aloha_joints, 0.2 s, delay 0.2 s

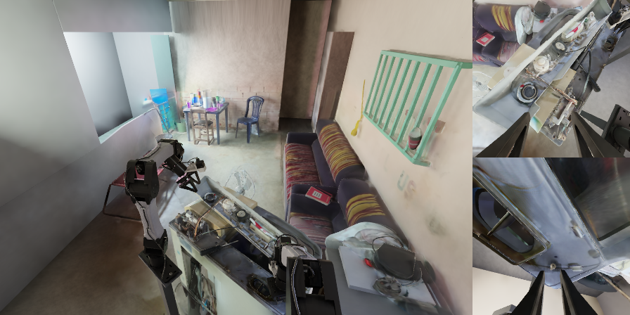R joints 36 94 52 -49 0 -17, 204 -156 21, -2 -1 -100, 80 -60 -1, 24. L joints 34 89 86 -86 40 88, 282 374 220, 35 -52 -78, -81 -58 2, 63. Camera -233 -323 855, 66 57 -49, 66 -75 0
[0.594, 1.561, 1.501, -1.494, 0.697, 1.537, 0.68, 0.630, 1.638, 0.916, -0.861, 0.005, -0.296, 0.26]

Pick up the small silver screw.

[0.594, 1.561, 1.501, -1.494, 0.697, 1.537, 0.67, 0.629, 1.652, 0.909, -0.848, 0.001, -0.305, 0.26]
